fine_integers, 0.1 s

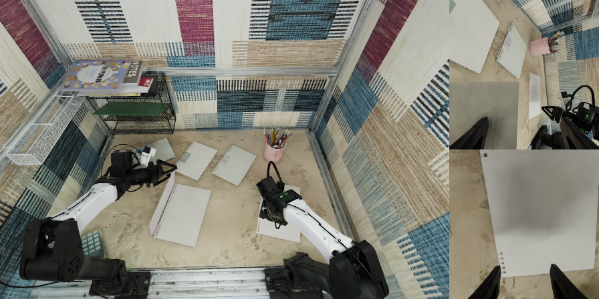R 212 -255 80, 25 -11 -96, -34 -94 2, 55. L 352 146 191, 42 -81 -41, -9 -49 87, 78. Camera -116 -61 905, 63 -1 -78, -2 -100 0
21214,-25505,7998,29999,-5207,4193,5518,35243,14552,19105,20264,1647,5011,7773

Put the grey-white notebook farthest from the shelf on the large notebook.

21201,-25509,7984,29998,-5206,4187,5544,35913,12926,18763,20193,2046,5492,8226
